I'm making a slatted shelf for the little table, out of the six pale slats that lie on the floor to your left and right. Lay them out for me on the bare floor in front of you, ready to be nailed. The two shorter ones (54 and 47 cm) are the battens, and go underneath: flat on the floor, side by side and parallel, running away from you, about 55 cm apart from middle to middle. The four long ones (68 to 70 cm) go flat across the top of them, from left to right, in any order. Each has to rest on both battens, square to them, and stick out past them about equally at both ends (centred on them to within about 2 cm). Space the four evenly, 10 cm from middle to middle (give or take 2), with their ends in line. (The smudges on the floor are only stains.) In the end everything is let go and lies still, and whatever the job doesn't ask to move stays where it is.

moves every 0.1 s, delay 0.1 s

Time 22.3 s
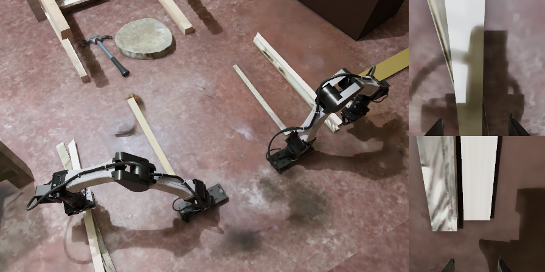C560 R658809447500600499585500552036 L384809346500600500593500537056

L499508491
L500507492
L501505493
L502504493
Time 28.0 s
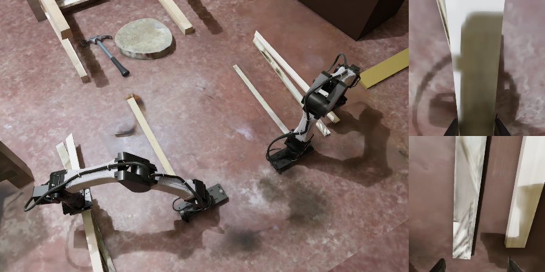C560 R632802459501600498585500552053 L385801343500600500593501537030

R481490544502508499500
R480491544502508499500
R480492544503508499500
R480493544503507499500
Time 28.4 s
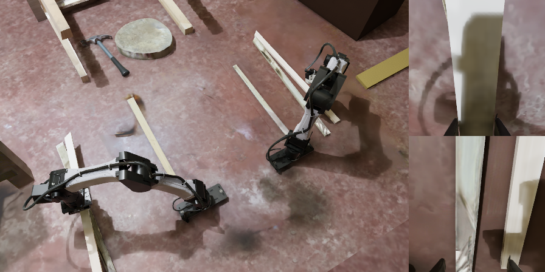C560 R626802472501600498587500549053 L385801343499600500593501537030

R480494544503507499500
R479495545503507499500
R479497545503507499500
R478498544503506499500
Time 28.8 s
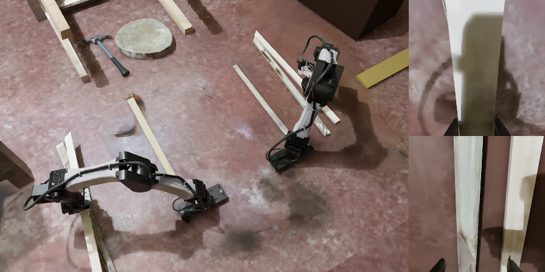C560 R620803483501600498589500546053 L385801343499600500593501537030

R480504541503505499500
R482508536503504500500
R486509531503504500500
R488506528503503500500
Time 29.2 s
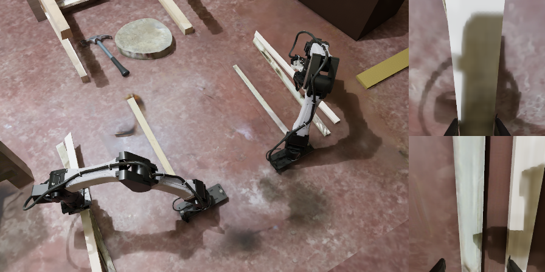C560 R613807493501600497590500543053 L385801343499600499593501537030

R491501522503502499500
R494501518504501499500
R496502515504501499500
R496504513503500500500
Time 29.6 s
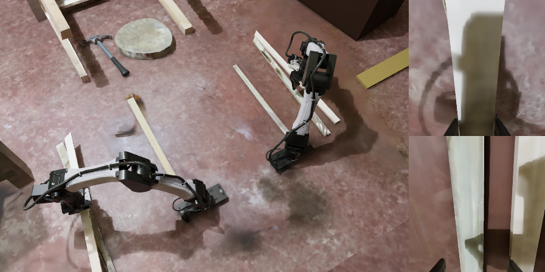C560 R611811497501600498591500541053 L385801343499600499593501537030

R495506509
R495506508
R494505507
R494507505
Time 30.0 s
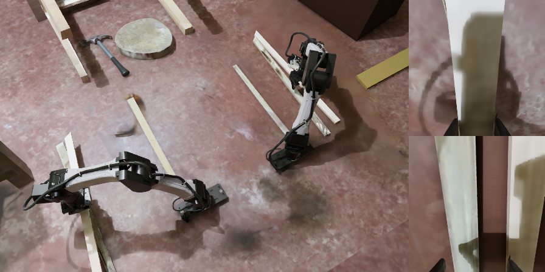C560 R612813500501600499591499541053 L385801343499600499593501537030

R494507504
R494505502
R494503501
R494501502
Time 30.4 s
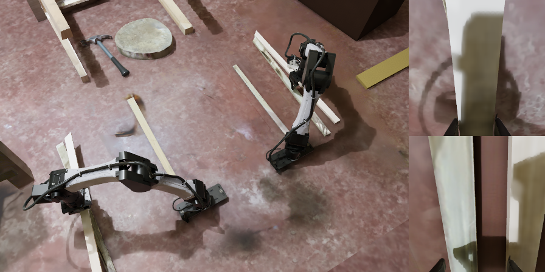C560 R612815500501600500591499541053 L385801343499600499593501537030

R494501501
R494501501
R494501501
R495500501
R498500501
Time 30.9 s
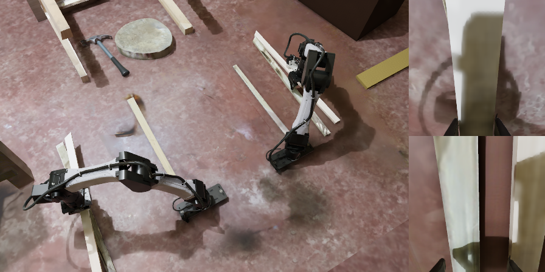C560 R611815501501600500591499541053 L385801343499600499593501537030

hold
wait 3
R496499499500499500505 L511499510500504500490
R492499498500497501505 L522497520500509500490
R493499497 L522496518500508500490
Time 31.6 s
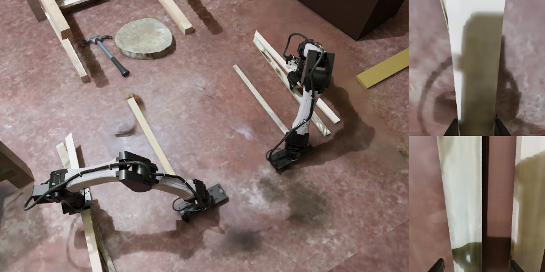C560 R610815501501600499591499542056 L387801344500600499593500537030

R494499497 L523492523501512501490
R495498498 L527494524501513501490
R494498499 L535496528501516499490
R495497499 L526496523501513500490
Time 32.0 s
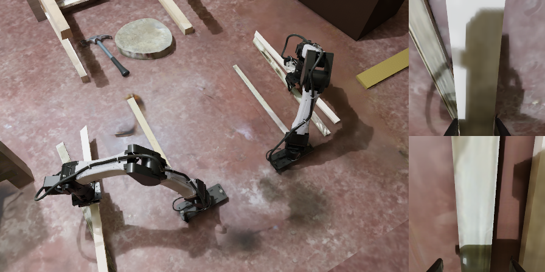C560 R608816500501600498590500543057 L395799350501600499596500528030

R497495500 L526497523501513500490
R499494501 L529499524501514500490
R499494501 L536498529501516499490
R499494501 L527498522501513500490
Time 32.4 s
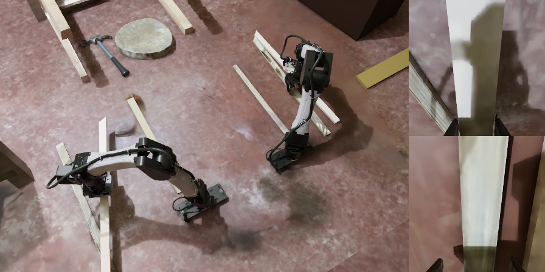C560 R607817499501600498590500544057 L404798358501600499599499516030

R499494501 L527498521501513500490
R499494501 L531501522501514500490
R499494501 L538501527501516499490
R499494501 L528500521501513500490
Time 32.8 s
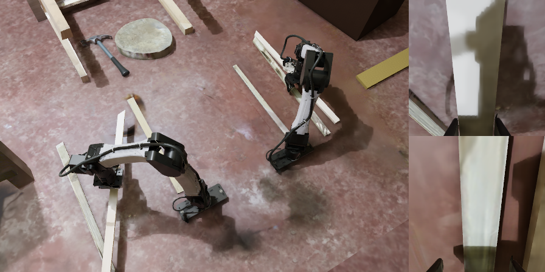C560 R607816499501600498590500544057 L415796367501600499600499501030

R499495501 L528501520501512500490
R499497501 L532503521501513499490
L539503525500516498490
L529502519501512499490
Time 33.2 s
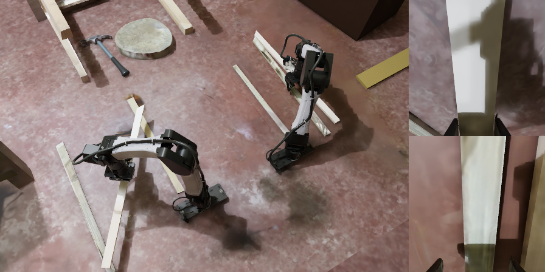C560 R607815499501600499590500544057 L422795373500600500600500491030

L530503518501512499490
L534505519500513498490
L540505523500515498490
L530505516501511499490
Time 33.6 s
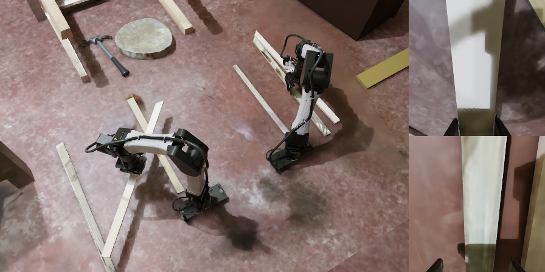C560 R607815499500600499590500544057 L433794381499600500597501475030

R500503500 L531505515501510499490
R500506500 L535506517500511498490
R500509500 L541506521500514498490
R500508499 L531506514500509498490
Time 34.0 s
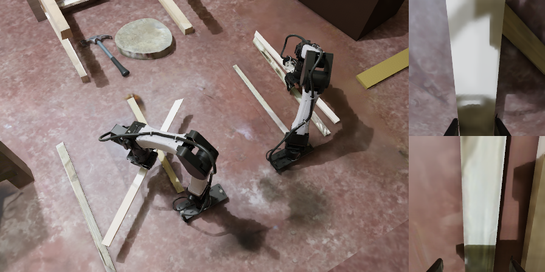C560 R607816500501600500590499544057 L441794386498600501593502463030

R500508499 L533507512500508497490
R500510499 L537508513499509497490
R500511499 L544508517499512497490
R500511497 L533507511499508497490
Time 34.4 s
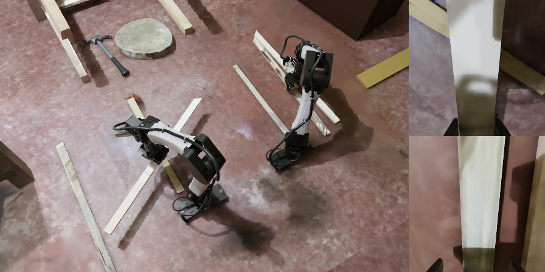C560 R607817500501600502590499544057 L451794393498600501587502451030

R500511497 L533508509499507497490
R500511497 L538510510499508497490
R500512498 L545510513499511497490
R500512497 L533509508499507497490
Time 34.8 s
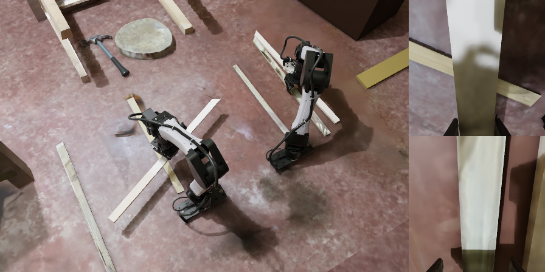C560 R607817500501600502590498544057 L462795398498600502580502440030

R500511497 L532509508499506497490
R500511497497500500500 L536510509498508497490
R500511497497500500500 L544511512499510497490
R500511496497500500500 L532510507499506498490
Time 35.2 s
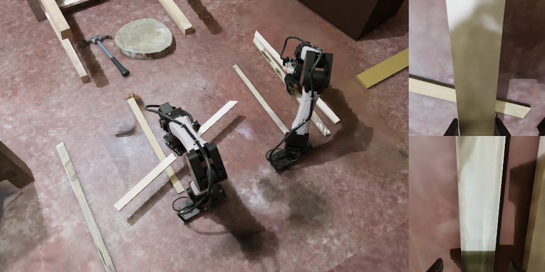C560 R607818500501600502590498544057 L473796403499600501572501431030

R500510496497500500500 L532511505499506498490
R500510497497500500500 L536511507499508498490
R500508498 L542513509498510498490
R500504499 L531512505498506498490
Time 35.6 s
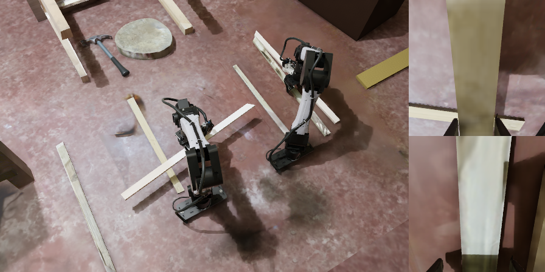C560 R607819500501600501590499544057 L484797408500600502563502422030

L531514504497506498490
L535514505497508498490
L541515507496510498490
L530513504496506498490
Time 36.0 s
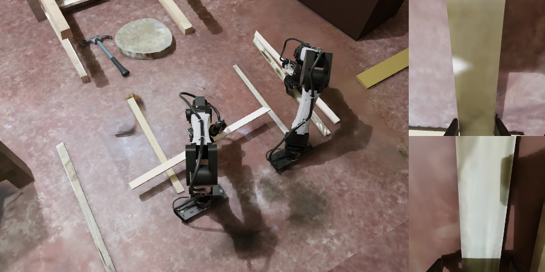C560 R607820499501600500590500544057 L495799411500600502553502415030

L530512507498502498490
L535511512499501498490
L542512514
L529509510
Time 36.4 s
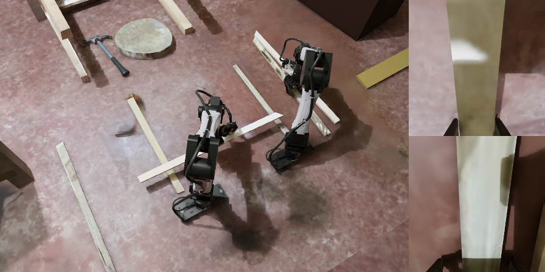C560 R607820499501600500590500544057 L507803414500600500546500411030

L527514509500497498490
L529520511500497499490
L526519508
L516520503498497500490
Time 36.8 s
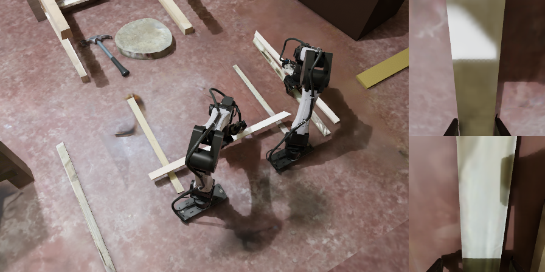C560 R607820499501600500590500544057 L516808417500600500547500412030

L511520504
L507522501
L503522494496499500490
L499521490495500501490
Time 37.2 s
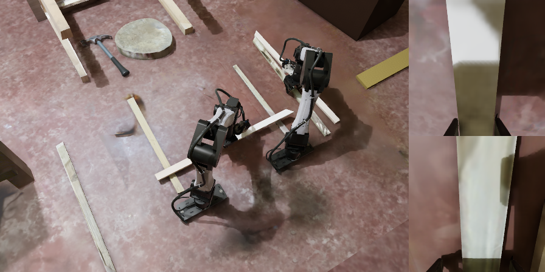C560 R607820499501600500590500544057 L519811421502600503549502413030

L499520490496500501490
R500500500500500500460 L499518490496500500490
R500500500500500500460 L499516490496500500490
R500500500500500500463 L500513490496501501490
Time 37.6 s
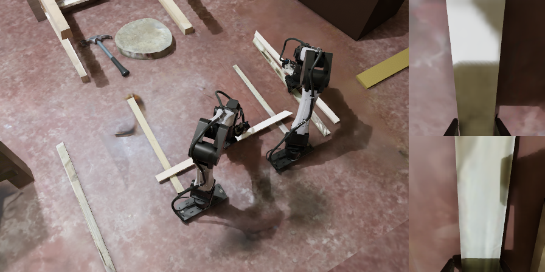C560 R607820500501600500590499544034 L519814421501600503549502413030

R500500500500500500470 L500512490496500501490
R500500500500500500470 L499511490496500500490
R500500500500500500470 L499511490496500500490
R501496505501500500490 L499511490496501500490
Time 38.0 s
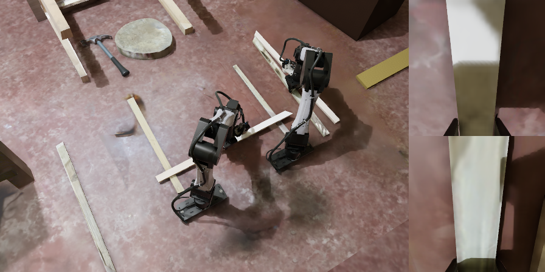C560 R607820500501600500590499544031 L519815420501600503549502413030

R502492510503500500490 L500509492496501500490
R502486510503500500490 L501505496498501500526
R502480510503500500490 L502502498499501499526
R501471507 L503499501500500499522
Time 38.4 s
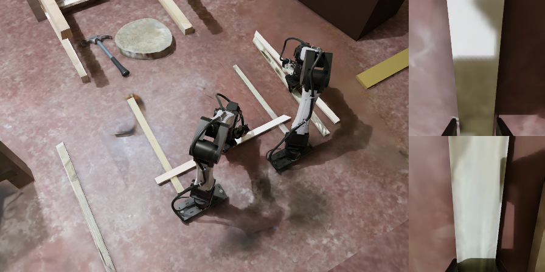C560 R607819500501600500590499544031 L518817419501600500549500413044

R501464504503500500490 L503497504501500499500
R500458500503500500490 L503489507
R500454498505500499490 L503480508503500499500
R501461504507500499490 L503475510503500499500
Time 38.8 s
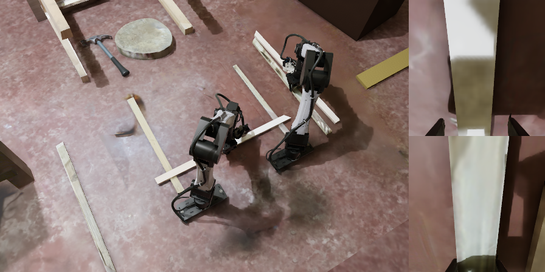C560 R607814496500600493590503544031 L519816418501600499549499413055

R502470509508500499490 L503474510504500499500
R502478510507500499490 L504475511505500499500
R501481508506500499490 L503477510505500499500
R501482508506500499490 L503478509505500499500
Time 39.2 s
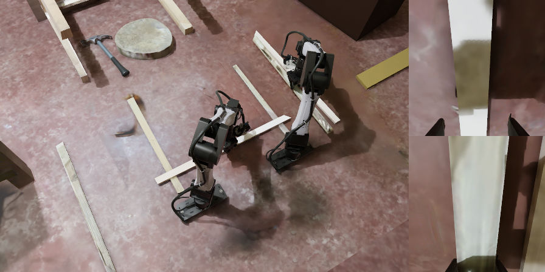C560 R606810496500600495590502544031 L519812418501600498549498413055

R502481508506500499490 L502478508505500499500
R501483508506500499490 L502478509505500499500
R501488506505500499490 L502479509505500499500
R501495502 L503482509505500499500
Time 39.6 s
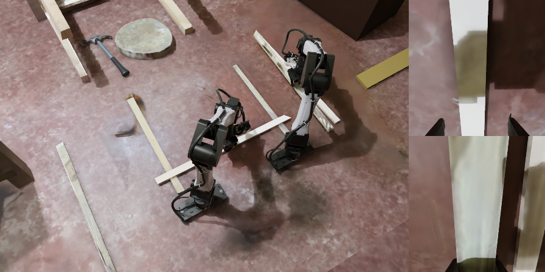C560 R607805498501600500590499544031 L519809418501600498549498413055

L503485509505500499500
L502486509505500499500
L502487509504500499500
L502487509504500499500
L502487509504500499500
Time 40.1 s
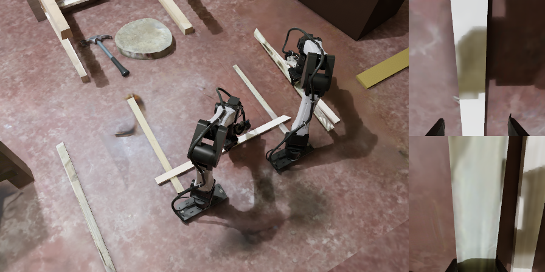C560 R607805498501600500590499544031 L519808418501600498549498413055

L501490507504500499500
L500494504
L499497502
hold
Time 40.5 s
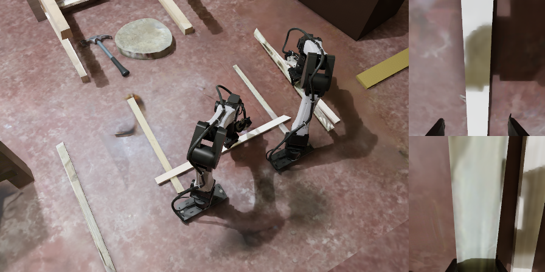C560 R607805498501600500590499544031 L520805420502600502549500413055

hold
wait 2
R493500496499495500490 L485499495500495501500
R487498492499491500490 L471498490500491501500
R486497491499490500490 L469499487500490501500
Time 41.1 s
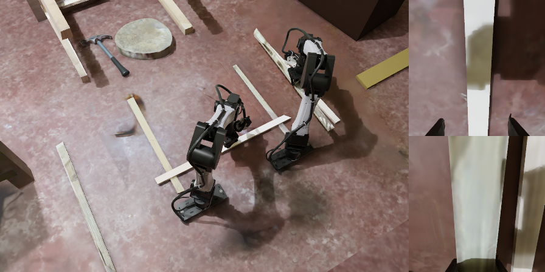C560 R606805498501600500589499545031 L518804420503600503551501414055

R484496489500488500490 L464504481497490501500
R483495487500486500490 L461506478496489501500
R480495485499484500490 L457506476496488501500
R485496488499486500490 L469506480497492501500
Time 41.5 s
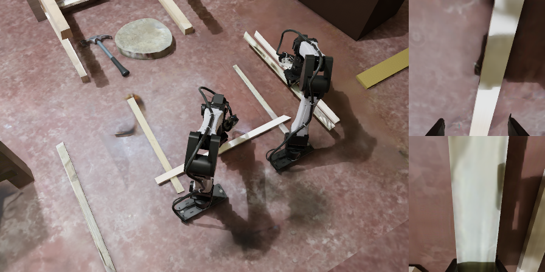C560 R601803495501600501584499555031 L506802417502600505563502423055

R485497489499486500490 L470506479496492501500
R483498486498485500490 L466507477496491501500
R480497484498483500490 L460506475496489500500
R484497487499486500490 L469507479496493500500
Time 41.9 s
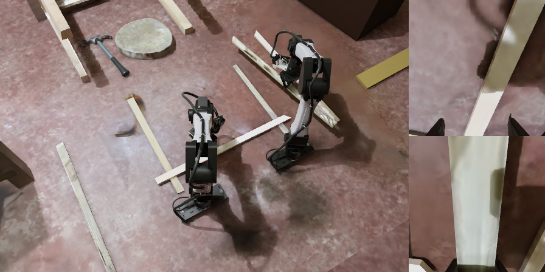C560 R595802492501600501575498566031 L494800412501600505573502432055

R485497488499486500490 L470507479496493500500
R483498486499485500490 L468508477496492500500
R480498484498483500490 L464507474496490500500
R484499487498486500490 L473507478496494499500
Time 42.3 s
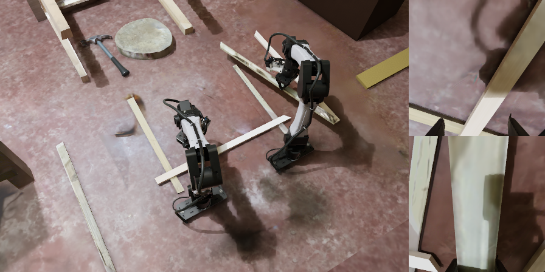C560 R589800489501600502565498576031 L482800408500600505582503443055

R485499487499486500490 L474507477496494499500
R484500486499486500490 L470507476496493499500
R480499484499484500490 L466507475496491498500
R484499488499487500490 L475506480496494498500
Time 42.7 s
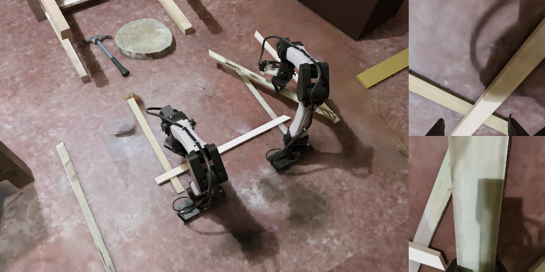C560 R583799485501600502553498585031 L469799401499600505590503456056

R485500487498486500490 L475506481497494498500
R484500486498485500490 L470504482497492498500
R481500483498483500490 L463503481498490499500
R485500486498487500490 L472503486498494499500
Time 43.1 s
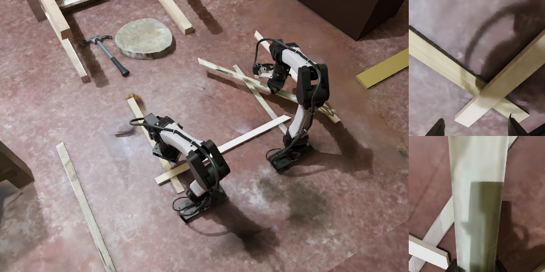C560 R578798483501600502542498591031 L460799395499600503594502466056

R485501486498487500490 L472503485498494499500
R483501486498486500490 L468503484499492499500
R480501484498484500490 L462503481499490499500
R485501486498487500490 L471504485499493499500
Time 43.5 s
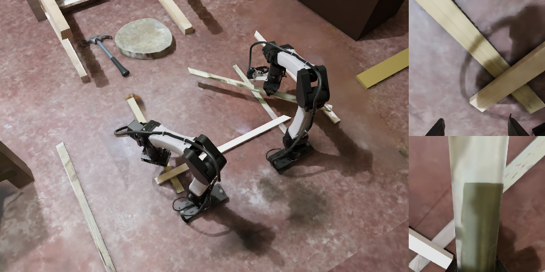C560 R572797479500600503529497596031 L450799390499600502598501478056

R486502486498487500490 L471504485499493498500
R484503485498486500490 L468504483499492498500
R481503483498483500490 L462504480499489499500
R485502486498486500490 L472505484499492499500
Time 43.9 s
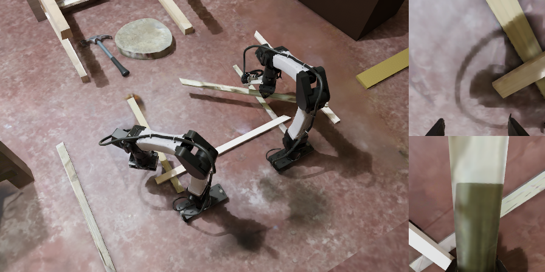C560 R566797476500600503516497599031 L439798384499600502600501490056

R485503487498487500490 L472505483499492498500
R484503486498486499490 L469505481499491498500
R481504483497484499490 L463506478499488499500
R486503486498487499490 L473507482499491498500
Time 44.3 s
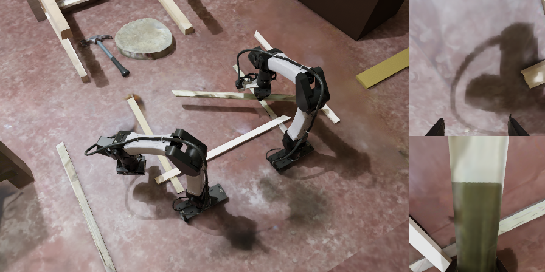C560 R560797473500600503501497600031 L428798378499600502600501503056

R487504487498487499490 L473507481499491498500
R485505486498486499490 L470507479499489498500
R482506484498484499490 L467508474499487498500
R487506487498487499490 L476509479499490497500
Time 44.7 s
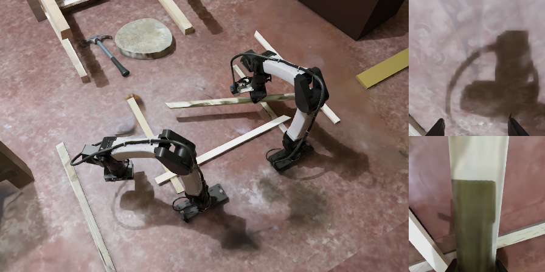C560 R554797469500600503488497599031 L417798372497600502599503514056

R488507487497487499490 L477510478499489497500
R486508487497486499490 L474510476499487497500
R482509485497484499490 L469511472499485497500
R485509488498487499490 L477511477499488497500
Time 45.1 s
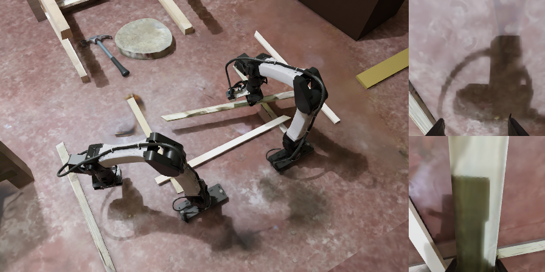C560 R548797465499600502472498596031 L406798363497600501596503527056

R484511488497487499490 L477512477499488497500
R483513488497486498490 L475512475499486497500
R481515486497484498490 L470513470499484497500
R485514489497486498490 L478514476499487497500
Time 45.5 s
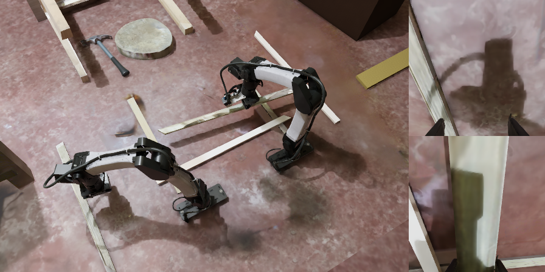C560 R543798461499600503461497592031 L398798357497600501593503537056

R481516487497491498490 L479519477499490497500
R475520484497494498490 L477523476500492497500
R469523480497497498490 L473528472500492496500
R478518485497500498490 L483525478500494496500
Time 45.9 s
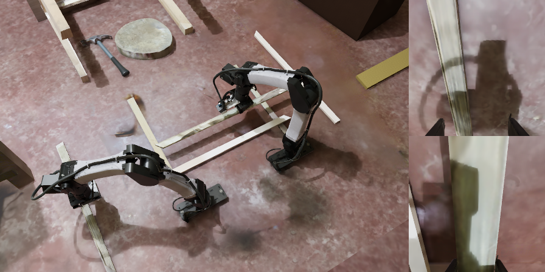C560 R535801457499600503450497587031 L388801349496600500589503546056

R480522487497502498490 L489533485500496496500
R476528488498503499490 L492539490500498497500
R481526488498502498490 L495536492500499497500
R491527490497502497490 L501528494500499496500
